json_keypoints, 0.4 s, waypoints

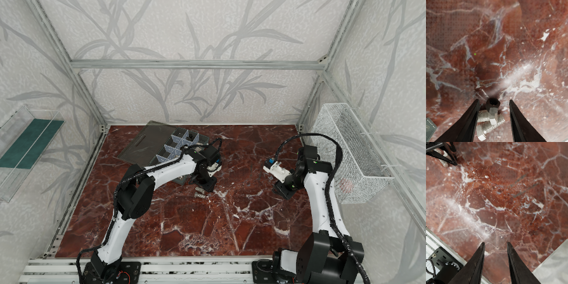R 258 -311 153, 27 26 -93, 69 -72 0, 34. L 331 -37 23, 4 -19 -98, -62 -78 13, 45. Camera -118 -62 888, 64 0 -77, 0 -100 0
{"right": {"points": [226.0, -341.7, 264.2, 239.6, -291.5, 152.8, 276.9, -330.2, 152.9]}, "left": {"points": [326.5, -14.3, 140.2, 311.4, -62.7, 26.6, 351.6, -12.0, 18.4]}}

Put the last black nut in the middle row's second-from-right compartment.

{"right": {"points": [225.8, -341.7, 264.1, 239.5, -291.4, 152.7, 276.9, -330.2, 152.8]}, "left": {"points": [322.8, -11.5, 133.5, 305.5, -57.9, 19.2, 347.2, -6.7, 11.5]}}
